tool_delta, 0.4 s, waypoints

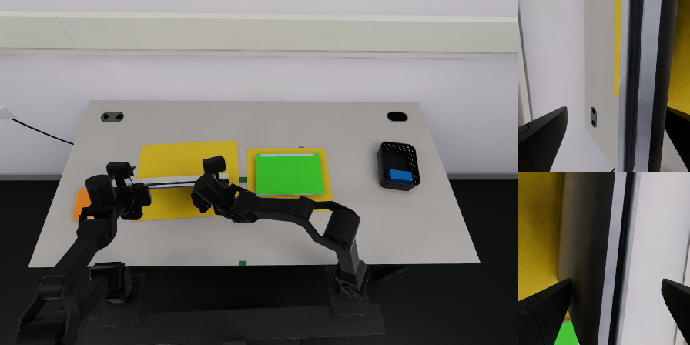R -123 811 458, -33 51 80, -14 -86 49, 79. L -369 810 441, 6 50 86, 4 86 -51, 80. Camera 1000, 2 86 50, 100 -2 0

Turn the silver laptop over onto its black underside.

R495463530500500501499 L496538530501500500500
